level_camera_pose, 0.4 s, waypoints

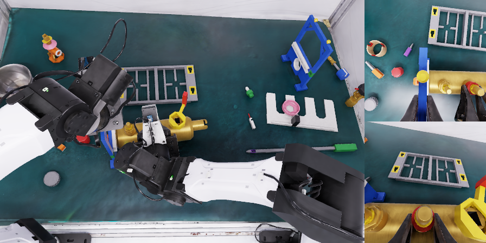R -43 636 295, -13 45 88, 99 -4 17, 29. L -155 550 284, -8 87 48, 98 -1 18, 8. Camera 724, 4 90 44, 100 -5 0
R489659324487545588599496517029 L461638321492587548598499518008

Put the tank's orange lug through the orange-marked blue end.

R490660324488545588598494517000 L462639321495587548598496517000
